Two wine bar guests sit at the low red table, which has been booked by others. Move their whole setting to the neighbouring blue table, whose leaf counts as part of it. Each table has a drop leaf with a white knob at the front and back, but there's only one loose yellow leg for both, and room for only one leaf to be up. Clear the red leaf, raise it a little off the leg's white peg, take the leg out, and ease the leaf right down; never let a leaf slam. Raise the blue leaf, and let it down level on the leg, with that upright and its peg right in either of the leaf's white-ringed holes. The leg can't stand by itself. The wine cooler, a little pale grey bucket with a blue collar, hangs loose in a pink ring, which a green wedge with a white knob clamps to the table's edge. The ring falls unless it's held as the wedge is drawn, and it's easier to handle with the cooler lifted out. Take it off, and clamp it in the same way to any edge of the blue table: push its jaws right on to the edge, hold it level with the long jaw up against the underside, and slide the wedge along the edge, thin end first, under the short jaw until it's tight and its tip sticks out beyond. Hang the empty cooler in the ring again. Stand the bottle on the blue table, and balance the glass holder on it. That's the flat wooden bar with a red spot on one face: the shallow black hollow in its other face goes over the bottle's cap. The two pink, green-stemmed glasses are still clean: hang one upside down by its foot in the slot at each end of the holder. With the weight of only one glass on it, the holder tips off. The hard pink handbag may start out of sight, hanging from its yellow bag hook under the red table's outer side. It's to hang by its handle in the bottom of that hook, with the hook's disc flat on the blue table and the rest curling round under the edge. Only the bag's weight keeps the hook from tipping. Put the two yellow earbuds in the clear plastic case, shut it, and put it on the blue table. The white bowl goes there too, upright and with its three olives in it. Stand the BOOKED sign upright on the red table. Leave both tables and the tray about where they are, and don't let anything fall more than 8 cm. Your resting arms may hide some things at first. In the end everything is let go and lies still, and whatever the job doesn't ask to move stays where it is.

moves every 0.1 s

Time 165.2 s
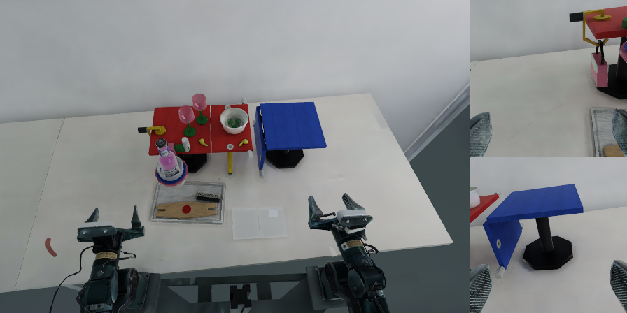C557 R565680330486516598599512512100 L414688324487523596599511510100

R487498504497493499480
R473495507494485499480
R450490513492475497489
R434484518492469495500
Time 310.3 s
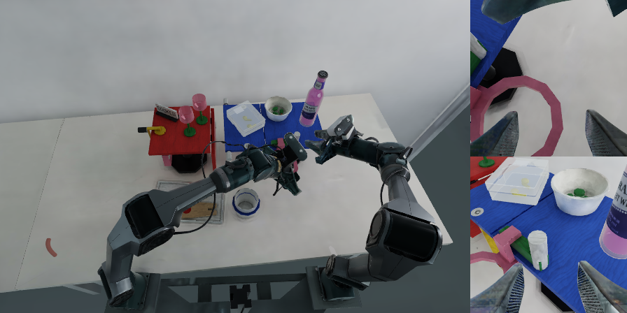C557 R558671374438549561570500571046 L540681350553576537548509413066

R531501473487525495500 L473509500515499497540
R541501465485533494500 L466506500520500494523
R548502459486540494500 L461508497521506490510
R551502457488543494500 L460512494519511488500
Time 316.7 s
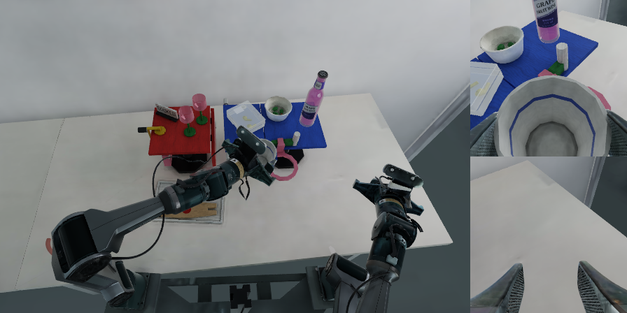C557 R602669334541555573588498452046 L521660355556550566572509432079

L553504518490495499490
L547515516491496500490
L534515513493498501490
L526512511495499501490
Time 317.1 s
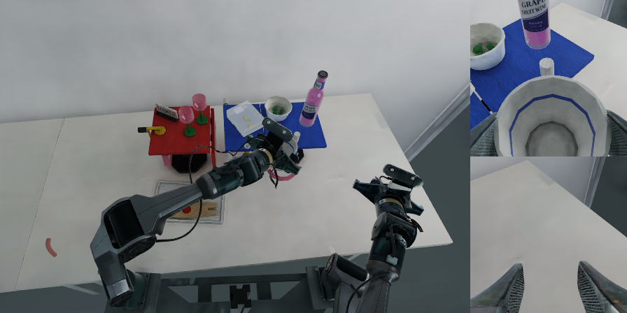C557 R602669334541555573588498452046 L535665361553557563576502435079

L515506505
L507501502
L503498500
L502497500
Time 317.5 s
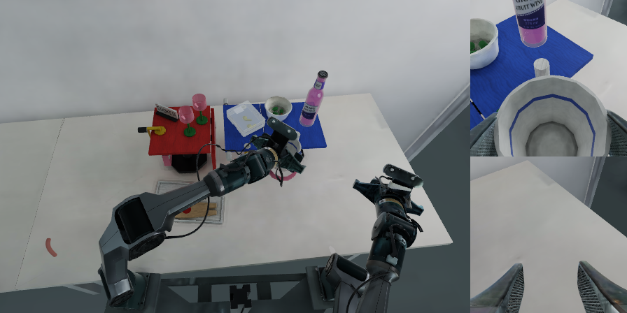C557 R602669334541555573588498452046 L537667362552558562576501435079

L502497500
L502498500
L501498500
hold
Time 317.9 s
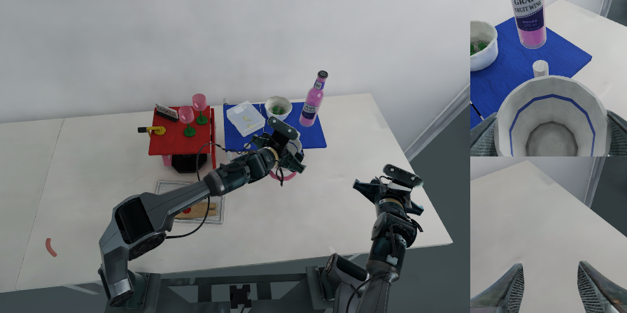C557 R602669334541555573588498452046 L538666362553558562576501435079

hold
hold
L502509499501500499490
L503520499502500498490
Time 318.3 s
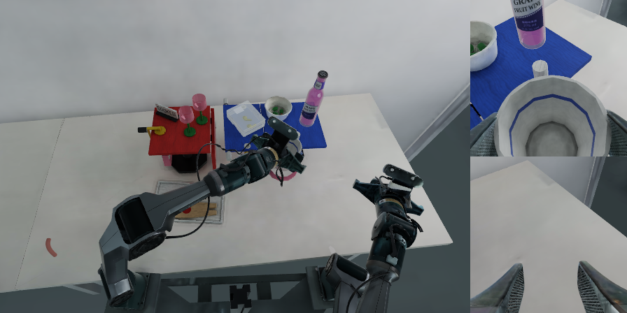C557 R602669334541555573588498452046 L538667362553558562576501435079

L502530499
L502536499
L502535499
L502532499
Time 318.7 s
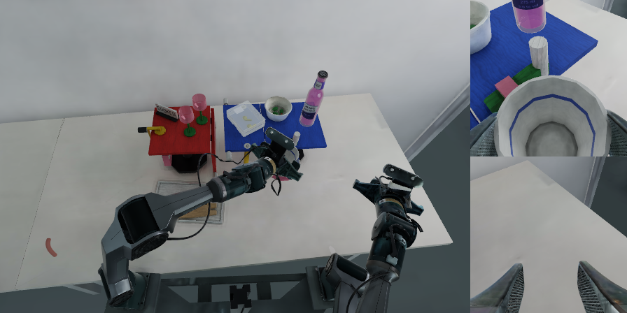C557 R602669334541555573588498452046 L538677362553556563576501435079

L502526499
L501522499500501501490
L500518499
L499516499
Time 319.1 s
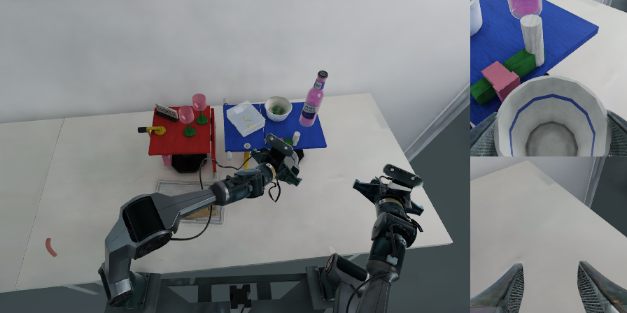C557 R602669334541555573588498452046 L539683361554556563576501435079

L499512499
L499509499
L499506499
L499506499
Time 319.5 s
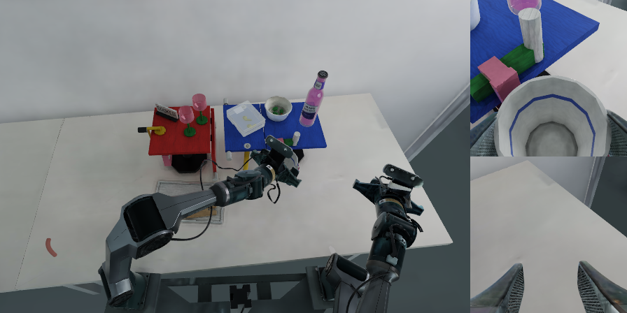C557 R602669334541555573588498452046 L539684361554556563576501435079

L499506499
L499506499
L499504499
L499502499
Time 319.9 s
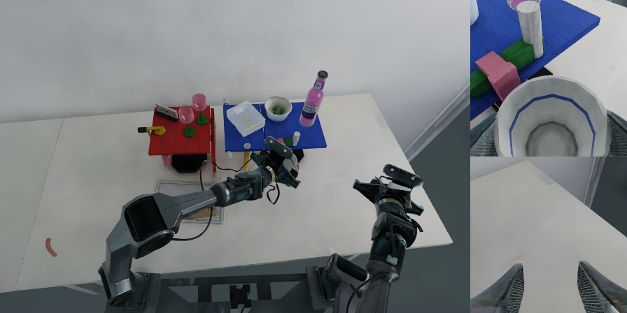C557 R602669334541555573588498452046 L538686361553557563576502434079

hold
hold
R488506498495497504532 L500500500500500500520
R477513496491494507532 L500500500500500500520
